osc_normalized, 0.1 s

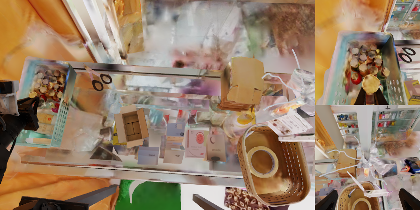R 270 -356 315, 85 -1 -53, 0 -100 1, 95. L 321 393 118, 82 -2 -58, -1 -100 3, 14. Camera 164 7 739, 28 3 -96, 11 -99 0

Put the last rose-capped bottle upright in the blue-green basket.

[0.000, 0.000, 0.000, 0.000, 0.000, 0.000, -1.00, -0.001, 0.000, -0.024, -0.002, 0.004, 0.000, 0.76]
